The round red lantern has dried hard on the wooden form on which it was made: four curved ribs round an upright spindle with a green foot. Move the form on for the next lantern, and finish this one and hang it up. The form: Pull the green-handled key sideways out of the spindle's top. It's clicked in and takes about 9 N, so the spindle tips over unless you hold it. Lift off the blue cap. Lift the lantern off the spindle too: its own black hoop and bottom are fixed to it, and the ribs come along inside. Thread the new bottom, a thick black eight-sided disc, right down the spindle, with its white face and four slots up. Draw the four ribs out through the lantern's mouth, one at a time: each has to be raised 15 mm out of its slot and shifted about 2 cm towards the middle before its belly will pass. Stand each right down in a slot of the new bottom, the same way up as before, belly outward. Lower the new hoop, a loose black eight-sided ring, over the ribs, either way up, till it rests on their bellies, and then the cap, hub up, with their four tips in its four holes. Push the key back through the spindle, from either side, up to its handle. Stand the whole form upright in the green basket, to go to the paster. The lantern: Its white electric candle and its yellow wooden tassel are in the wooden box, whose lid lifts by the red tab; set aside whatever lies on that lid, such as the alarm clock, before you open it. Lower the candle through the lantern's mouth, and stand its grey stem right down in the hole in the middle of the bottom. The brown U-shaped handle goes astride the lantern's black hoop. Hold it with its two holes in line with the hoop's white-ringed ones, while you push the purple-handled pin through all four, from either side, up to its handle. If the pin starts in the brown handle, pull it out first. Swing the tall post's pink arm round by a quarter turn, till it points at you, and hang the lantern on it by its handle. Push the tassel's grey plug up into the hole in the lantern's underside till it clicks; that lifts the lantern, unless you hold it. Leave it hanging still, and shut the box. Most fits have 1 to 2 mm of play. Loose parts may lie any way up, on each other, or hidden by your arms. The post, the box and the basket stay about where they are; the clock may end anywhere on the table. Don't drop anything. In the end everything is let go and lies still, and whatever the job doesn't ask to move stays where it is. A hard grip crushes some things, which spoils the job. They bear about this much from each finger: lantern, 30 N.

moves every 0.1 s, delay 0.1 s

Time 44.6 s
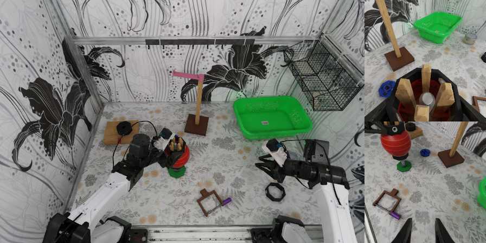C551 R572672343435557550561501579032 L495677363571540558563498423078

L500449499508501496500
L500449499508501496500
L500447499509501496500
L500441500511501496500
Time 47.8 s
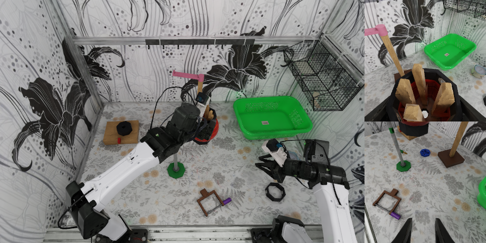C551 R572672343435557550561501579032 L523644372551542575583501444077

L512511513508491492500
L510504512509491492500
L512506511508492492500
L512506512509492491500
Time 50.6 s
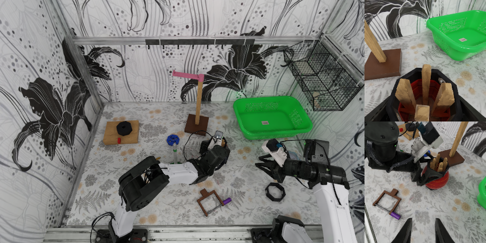C551 R572672343435557550561501579032 L542698380536539585592501461077

L495499503503496499500
L495499502503496499500
L494499502503496499500
L494499502503496499500
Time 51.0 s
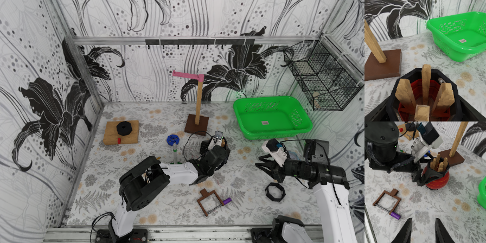C551 R572672343435557550561501579032 L542699380536538585592500461077

L494499502503497499500
L495499503502497499500
L495499503502497500500
L497499502
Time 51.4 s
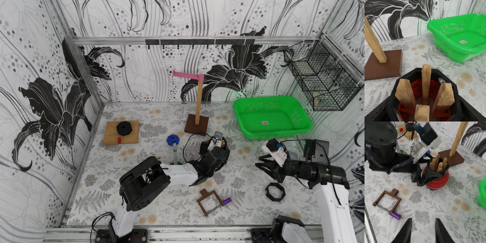C551 R572672343435557550561501579032 L542699380535537586593500462077

L498499501
L499499501
hold
hold
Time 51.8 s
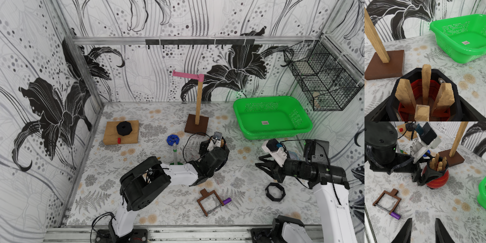C551 R572672343435557550561501579032 L541699380533536587593501464077

hold
hold
L501499500500500500514
L500499500500500500514
L500500499499501500509
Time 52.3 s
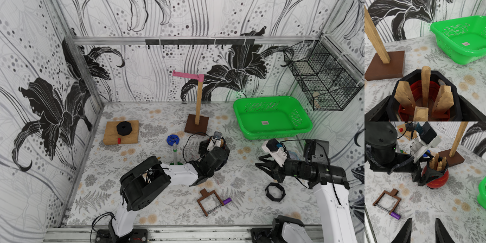C551 R572672343435557550561501579032 L541697381533534588594500465090

L500504498
L500505498498502502500
L501505497498502502500
L497502490498501502500
L493499483497501503500
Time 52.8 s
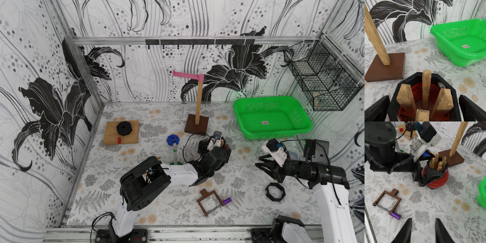C551 R572672343435557550561501579032 L541697381533534588594500465090

L486494473497500503500
L483486466498500502500
L484471466498499502500
L485462470498498503500
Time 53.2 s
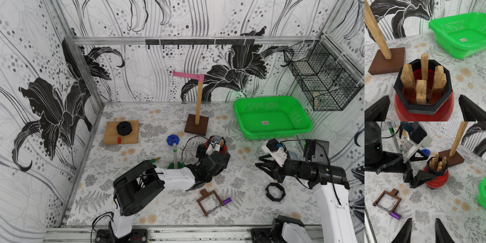C551 R572672343435557550561501579032 L538694371534537586593502462090

L489449483498497504500
L492439494498497504500
L489429505499494502500
L480429507498492501500
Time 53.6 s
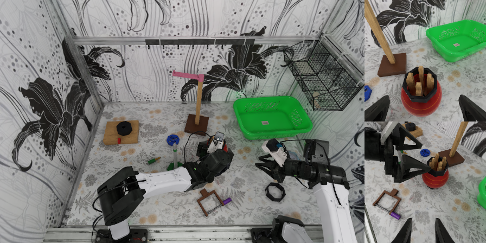C551 R572672343435557550561501579032 L539678367535538586592502462090

L468451516497487501500
L459473526496483502500
L457491531495481502500
L459505532495480502500
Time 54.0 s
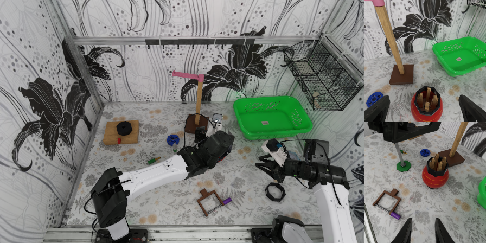C551 R572672343435557550561501579032 L533660372527537589596498472090

L464512532496480500500
L466520533496480500500
L475519524497485501500
L474517523498486500500
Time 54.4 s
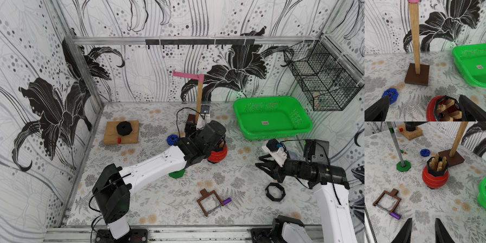C551 R572672343435557550561501579032 L521664383509541591600498492090

L472514524499485499500
L467517528499482499500
L472516524499485500500
L471517522499485501500
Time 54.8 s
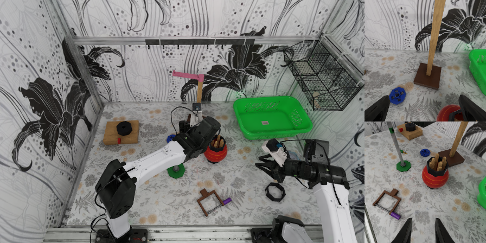C551 R572672343435557550561501579032 L514668389499542591600497503090

L469515521499484500500
L463517525499482500500
L469515520499485501500
L467516518499485501500
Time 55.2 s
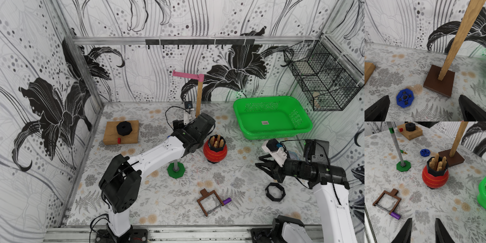C551 R572672343435557550561501579032 L505673396486544589598496517090

L466516517499484501500
L460518520499482501500
L466516517499485502500
L465517515499485502500
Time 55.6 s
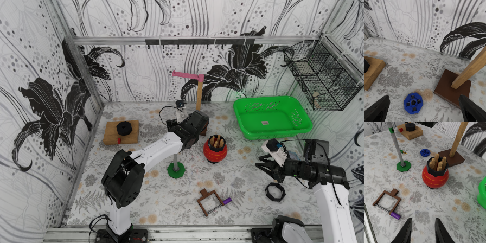C551 R572672343435557550561501579032 L496678401475545586595496530090

L464516513500485502500
L459518515500483502500
L464516513500485502500
L463517511500485502500
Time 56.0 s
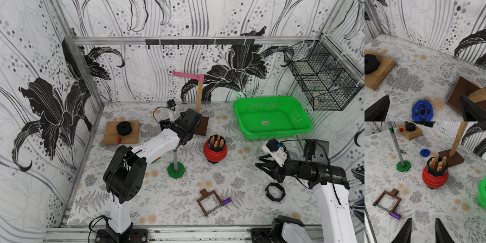C551 R572672343435557550561501579032 L486682406464546581590496543090

L462516510500484502500
L457518511500482502500
L463516509499485503500
L462516506499485503500
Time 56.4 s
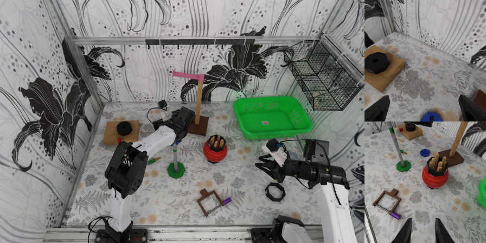C551 R572672343435557550561501579032 L475687410453546575584496555090

L461516505500485503500
L456517506500483504500
L462515504500485504500
L461516502499485504500
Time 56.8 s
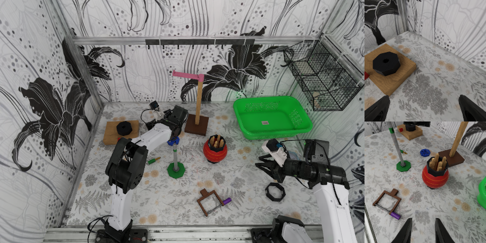C551 R572672343435557550561501579032 L463693412442546567574497567090

L460516501500485504500
L454517501500483504500
L461515500499486504500
L462515498499486504500
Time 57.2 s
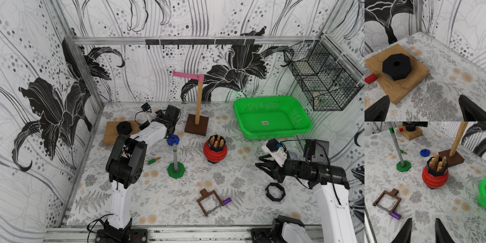C551 R572672343435557550561501579032 L451698413433545559565497576090

L465513497500487505500
L465513497500487505500
L466513496499487505500
L471511496499489504500
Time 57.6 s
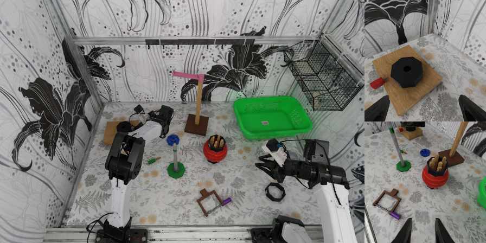C551 R572672343435557550561501579032 L442701413427544552557497582090

L477508496499491504500
L480507495499492504500
L482506495498493505500
L483507495498493505500
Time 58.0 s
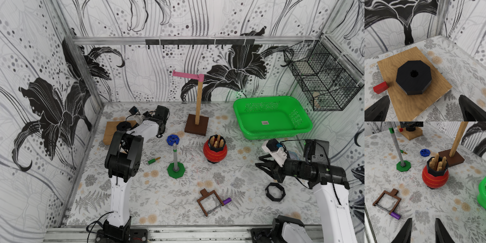C551 R572672343435557550561501579032 L438703413424544548552497585090

L484507496497494505500
L484507496497494504500
L483506495497494504500
L486505495498495504500
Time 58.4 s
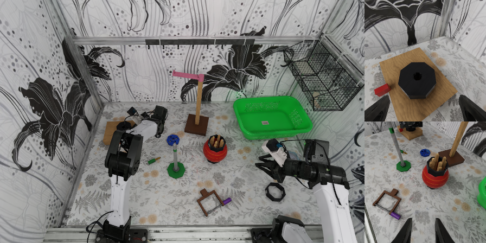C551 R572672343435557550561501579032 L435704413422543546549497587090

L489504495498496504500
L492504495497496504500
L492505496497497504500
L492504496497497504500
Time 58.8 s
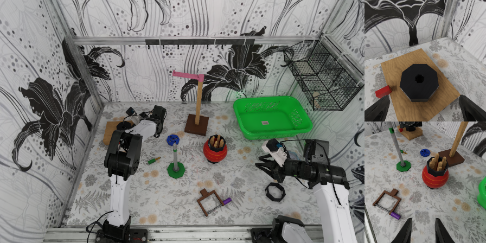C551 R572672343435557550561501579032 L434704412422543544548496588090

L492504496497497505500
L493504496497497504500
L495502497498498503500
L498500498
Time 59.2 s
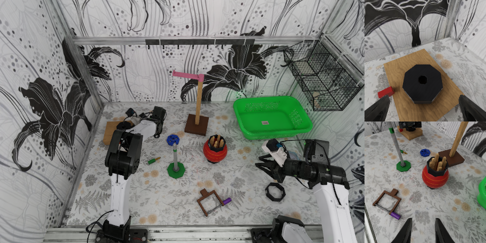C551 R572672343435557550561501579032 L432705412419542542546500589090

L499498499
hold
hold
hold
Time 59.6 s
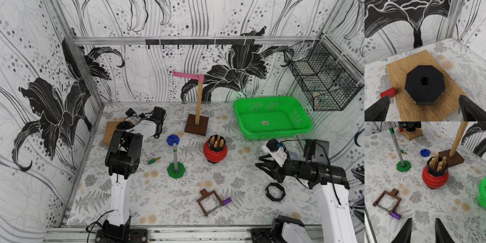C551 R572672343435557550561501579032 L432705411418541541545501589090

L494506506
L488513511502501499500
L483519513
L484523511
L489524508
L494522508498503499500
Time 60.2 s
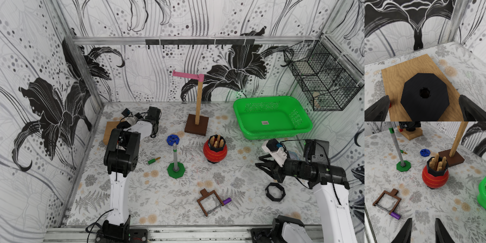C551 R572672343435557550561501579032 L426708414417539540543498590090

L497519507498503498500
L497518505498503498500
L497516505498503498500
L498516504498503498500
